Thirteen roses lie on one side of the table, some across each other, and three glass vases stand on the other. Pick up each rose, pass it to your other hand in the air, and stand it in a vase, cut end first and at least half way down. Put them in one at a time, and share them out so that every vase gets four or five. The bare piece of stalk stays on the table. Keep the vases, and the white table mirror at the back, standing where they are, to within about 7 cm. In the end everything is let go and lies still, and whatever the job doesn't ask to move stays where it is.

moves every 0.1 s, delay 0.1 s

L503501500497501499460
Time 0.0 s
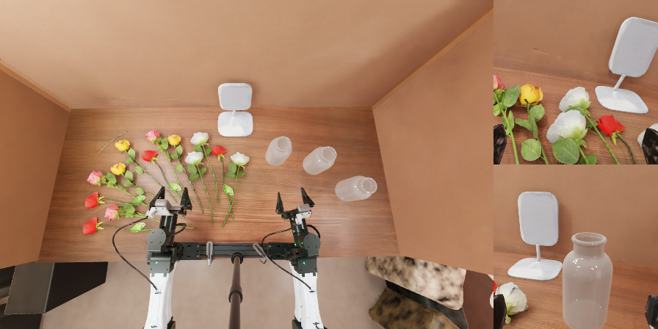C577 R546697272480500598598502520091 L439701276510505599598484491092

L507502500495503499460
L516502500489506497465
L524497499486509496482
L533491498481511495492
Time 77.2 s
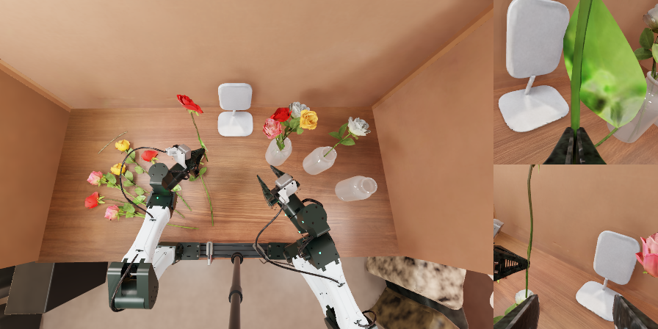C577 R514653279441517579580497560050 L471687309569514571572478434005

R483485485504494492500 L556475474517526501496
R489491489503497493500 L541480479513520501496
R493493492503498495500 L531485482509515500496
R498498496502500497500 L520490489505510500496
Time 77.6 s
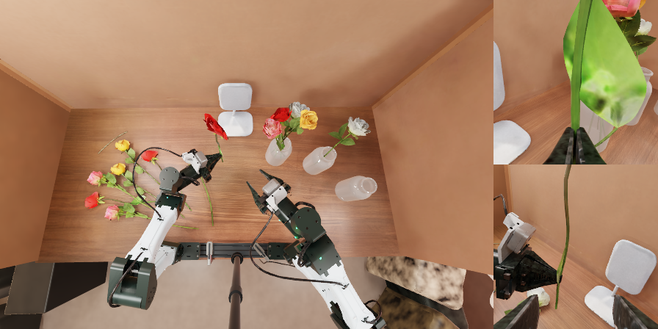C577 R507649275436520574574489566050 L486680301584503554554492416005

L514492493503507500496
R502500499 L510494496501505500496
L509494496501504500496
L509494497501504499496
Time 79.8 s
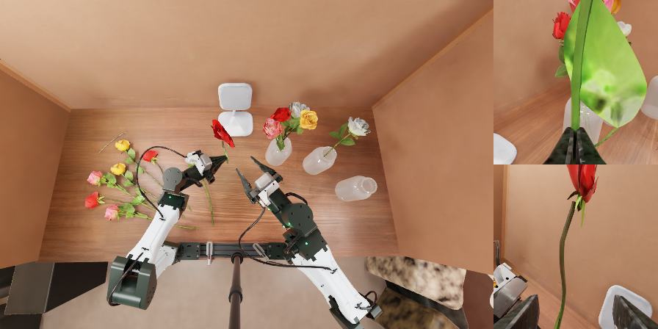C577 R498639284435497576575484564050 L491677299588501548548495412005

R465524530498498500500
R469519529497498500500
R476510522497499500480
R482500516499500501480
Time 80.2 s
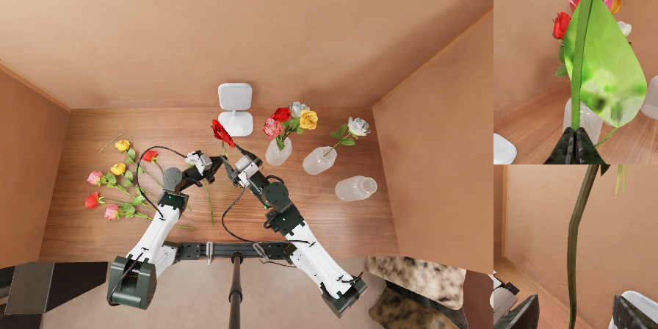C577 R487647295433498574574484566045 L491677299588501548548495412005

R489497509500500502490
R493499507
R496503505
R496503504
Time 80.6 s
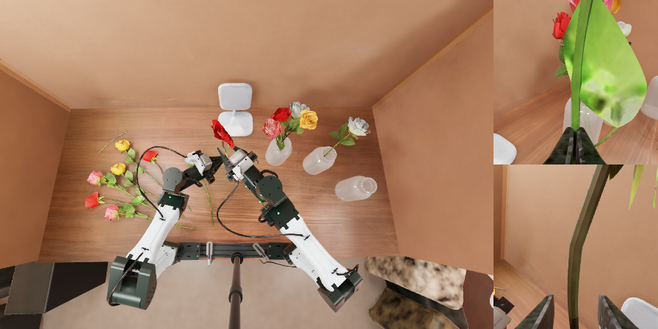C577 R484646298433497574573484566030 L491677299588501548548495412005

R497502503
R497502503
R497503503499500501470
R497503503499500501470
R498502502499500501491
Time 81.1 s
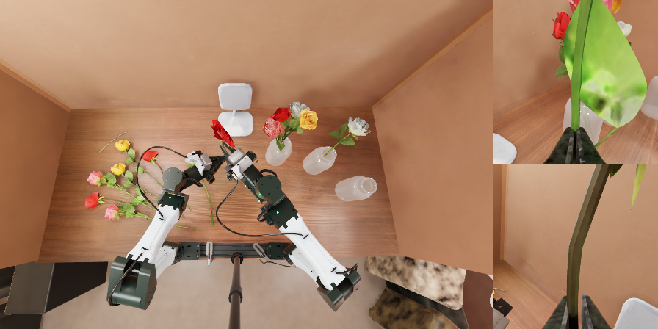C577 R484646298433497574573485566007 L491677299588501548548495412005

R499502502
R499502501
R499502501
R499502501
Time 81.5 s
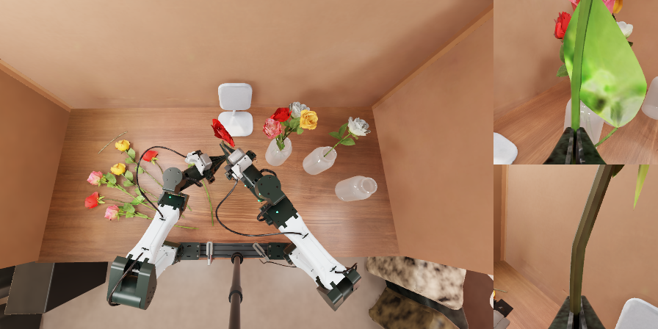C577 R484646298433497574574485566005 L491677299587502549549494413005

hold
R500501500 L497499497501501500530
L493499495501501500530
R505494497 L483501493499499500518
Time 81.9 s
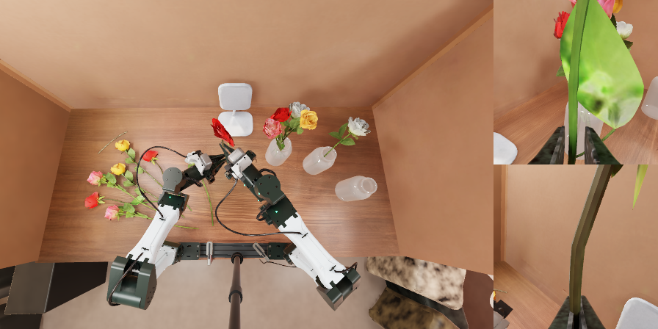C577 R483647299433497574574486566005 L491677299588502548548494412025

R510485494 L474502491498497500500
R522476494501501500496 L463509495493492500500
R534466494502503501496 L458515500488489499500
R552459497504505501496 L454523509482484498500
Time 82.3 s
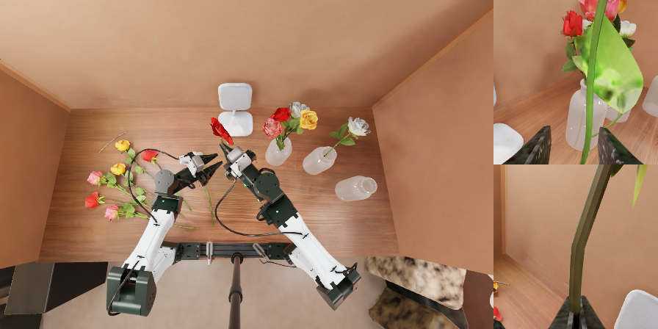C577 R485647299434503575574487566005 L483678298585504552552491415033

R563457500505507502496 L451528515478480496500
R572467505504510500496 L448532518475476496500
R574477508503511499496 L444533521474472496500
R578485507502512498496 L441532519475469497500
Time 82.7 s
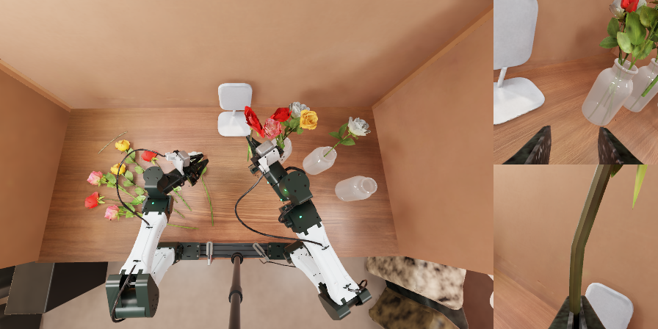C577 R506638302445502583582487555005 L468689301575519564566468432033

R579488505502512497496 L438529518476468498500
R579487496502512497496 L436529513475467499500
R578486490502512496496 L435530508475467499500
R576486481502513496496 L435531500475467500500
